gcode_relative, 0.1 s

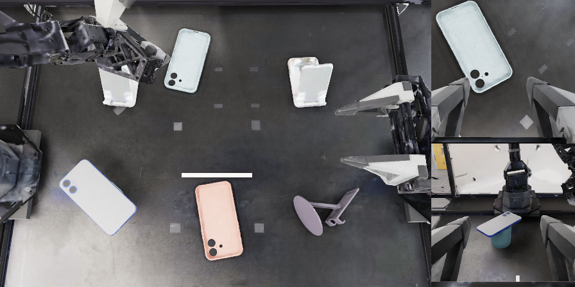R -8 -175 318, -3 100 5, 100 3 0, 60. L 202 113 165, 36 -54 -76, -66 -72 20, 50. Camera -160 -7 805, 28 1 -96, 0 -100 -1

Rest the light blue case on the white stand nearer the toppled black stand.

T2 G91 G1 X6.3 Y-0.9 Z-4.3 A1.3 B0.8 C1.1 S49.6
